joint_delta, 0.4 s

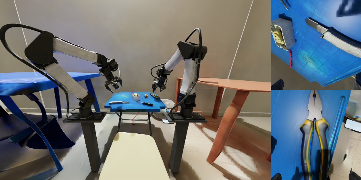R joints 12 91 54 -25 -1 -3, 360 -227 79, 46 13 -88, 27 -96 0, 84. L joints -37 58 46 -49 0 116, 202 161 147, 39 -29 -87, -37 82 -43, 88. Camera -417 2 301, 97 0 -26, 0 -100 0

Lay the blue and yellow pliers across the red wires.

R496576487592491489499 L500500500500500500499
